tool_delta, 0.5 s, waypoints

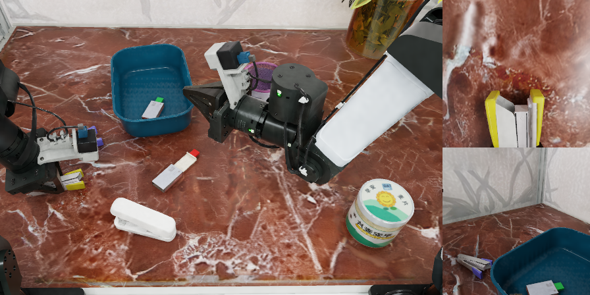R -43 415 471, -87 3 49, 50 1 87, 0. L -277 549 379, 24 96 13, 29 6 -96, 22. Camera 571, 2 76 65, 100 -2 0

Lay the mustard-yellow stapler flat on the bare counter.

R502501501499501500500 L510509506495508501499
